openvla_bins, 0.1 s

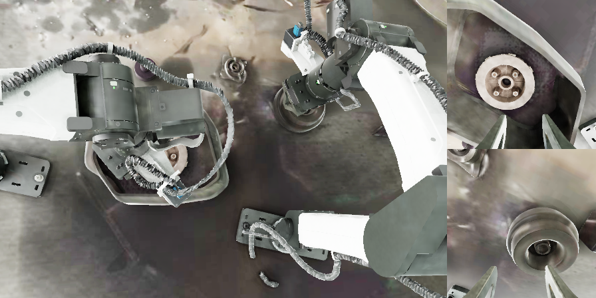R 150 -100 687, -22 15 96, 89 -38 26, 52. L -138 11 584, -8 28 96, -74 62 -24, 39. Camera 703, 21 -15 -97

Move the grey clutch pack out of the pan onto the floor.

128 128 128 128 128 128 140 128 128 128 128 128 128 105
